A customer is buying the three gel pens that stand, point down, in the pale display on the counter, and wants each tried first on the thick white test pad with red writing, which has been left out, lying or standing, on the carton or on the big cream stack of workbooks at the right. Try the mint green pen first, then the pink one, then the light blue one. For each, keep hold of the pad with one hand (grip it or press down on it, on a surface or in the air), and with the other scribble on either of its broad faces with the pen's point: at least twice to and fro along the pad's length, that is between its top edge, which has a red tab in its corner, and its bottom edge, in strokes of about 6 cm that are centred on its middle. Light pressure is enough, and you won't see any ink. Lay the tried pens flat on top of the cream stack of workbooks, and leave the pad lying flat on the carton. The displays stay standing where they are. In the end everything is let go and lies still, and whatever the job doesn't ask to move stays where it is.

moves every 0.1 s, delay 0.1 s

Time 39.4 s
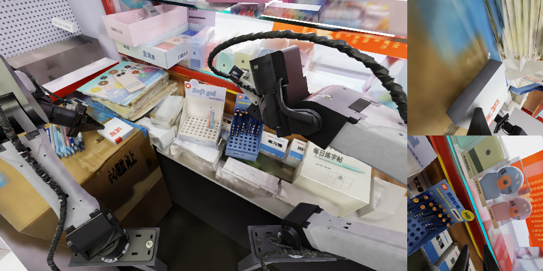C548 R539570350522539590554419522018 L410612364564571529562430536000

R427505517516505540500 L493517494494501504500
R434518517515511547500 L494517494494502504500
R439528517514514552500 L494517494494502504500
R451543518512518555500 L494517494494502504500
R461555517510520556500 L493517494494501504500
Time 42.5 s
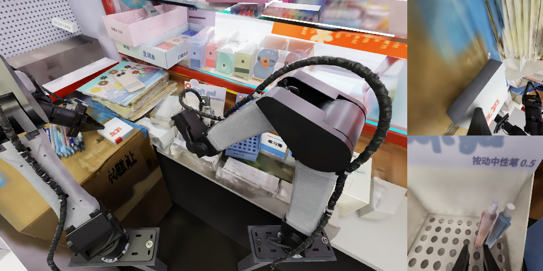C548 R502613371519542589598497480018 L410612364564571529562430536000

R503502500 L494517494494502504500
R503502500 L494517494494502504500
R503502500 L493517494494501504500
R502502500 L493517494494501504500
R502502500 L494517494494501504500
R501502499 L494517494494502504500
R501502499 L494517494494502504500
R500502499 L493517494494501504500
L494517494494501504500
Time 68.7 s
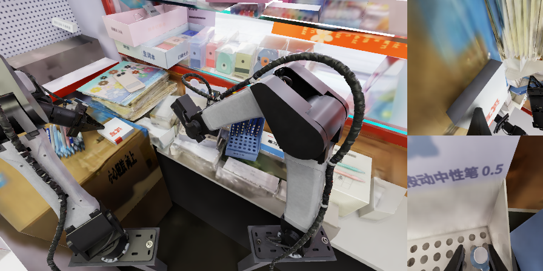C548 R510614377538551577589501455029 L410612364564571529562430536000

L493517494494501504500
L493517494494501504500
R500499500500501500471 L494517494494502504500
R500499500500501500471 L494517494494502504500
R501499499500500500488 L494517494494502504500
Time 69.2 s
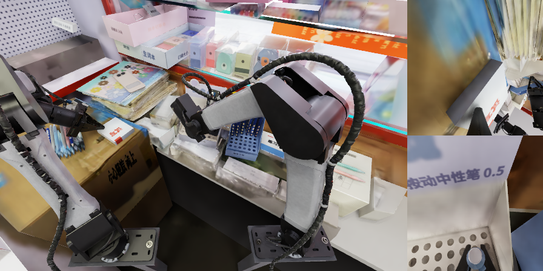C548 R509614377538551577589502455010 L410612364564571529562430536000

R502502498500500499492 L494517494494501504500
R502502498500500499492 L493517494494501504500
R502502498500500499492 L493517494494501504500
R502500498 L494517494494501504500
R502498497 L494517494494502504500
R503491497501499499492 L494517494494502504500
R503484497 L493517494494501504500
R502473497503497500492 L493517494494501504500
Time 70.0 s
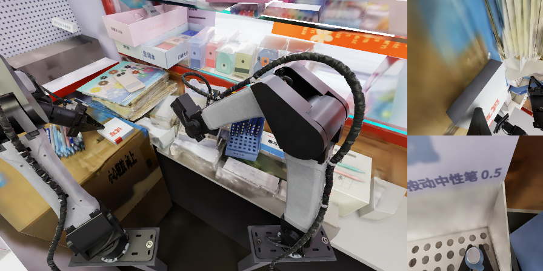C548 R509614377538551577589502455008 L410612364564571529562430536000

R501464497505496500492 L493517494494501504500
R493456495506493501492 L494517494494502504500
R485453494506490501492 L494517494494502504500
R462456491502480501492 L494517494494501504500
R441459487499471501492 L493517494494501504500
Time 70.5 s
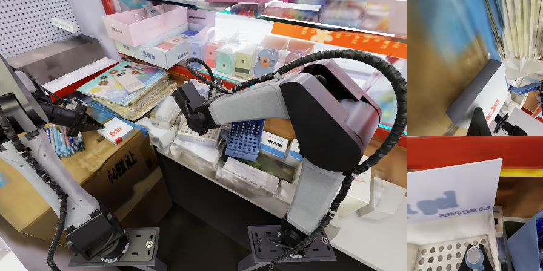C548 R509601376532547582592506460008 L410612364564571529562430536000

R421465484496461500492 L494517494494501504500
R412467482495455499492 L494517494494501504500
R409470479497452498492 L494517494494502504500
R406471478499450499492 L493517494494501504500
R404471476502449500492 L493517494494501504500
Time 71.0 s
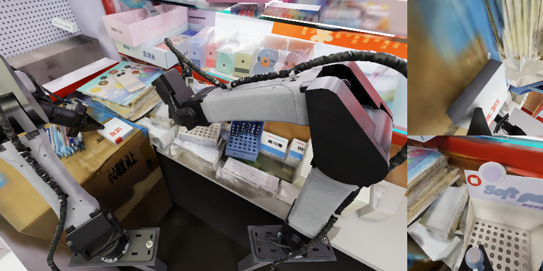C548 R482591369493552585600504505008 L410612364564571529562430536000

R401471475505448501492 L494517494494501504500
R400476473508448502492 L494517494494502504500
R399479469511447502492 L494517494494502504500
R405482470512452503492 L493517494494501504500
R410482472513456505492 L493517494494501504500
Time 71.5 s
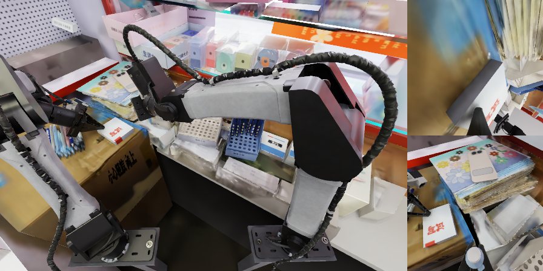C548 R450585360447550568580504560008 L410612364564571529562430536000

R426491482511468505492 L494517494494501504500
R441501491508478504492 L494517494494502504500
R460504496505486503492 L494517494494502504500
R472503499504491503492 L493517494494501504500
R481495497503494504492 L493517494494501504500
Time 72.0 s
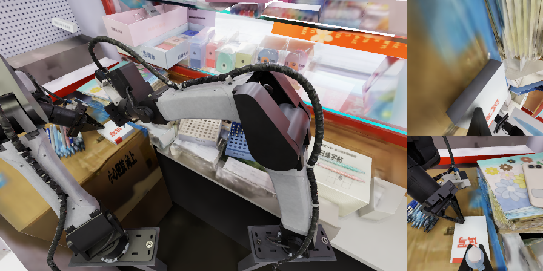C548 R430588356429547552559500581008 L410612364564571529562430536000

R484489497504495505492 L494517494494501504500
R486487497504495505492 L494517494494502504500
R487488497504496505492 L494517494494502504500
R487489497503496504492 L493517494494501504500
R488489497503496504492 L493517494494501504500
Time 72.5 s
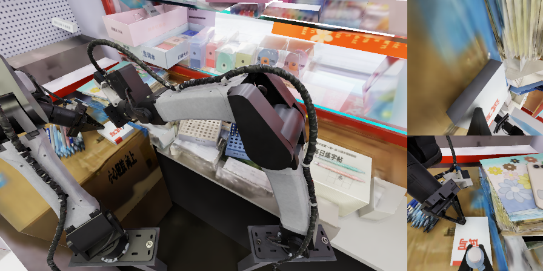C548 R428589357428546551558499582008 L410612364564571529562430536000

R489491497502496504492 L493517494494501504500
R493495496502497502492 L494517494494502504500
R496499498 L494517494494502504500
L494517494494502504500
L493517494494501504500
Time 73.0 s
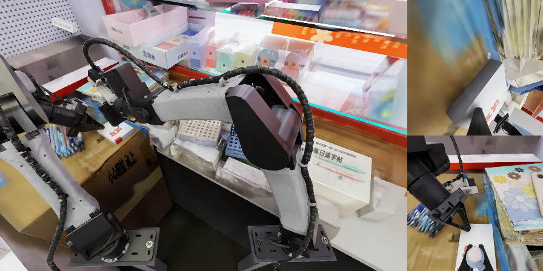C548 R425586356424542550555499584008 L410612364564571529562430536000

L493517494494501504500
L494517494494501504500
L494517494494502504500
R500510502498501499492 L494517494494502504500
R499521503497501497492 L493517494494501504500
R499527502497501496492 L493517494494501504500
R501529501496501495492 L494517494494501504500
R505531499495501493492 L494517494494502504500
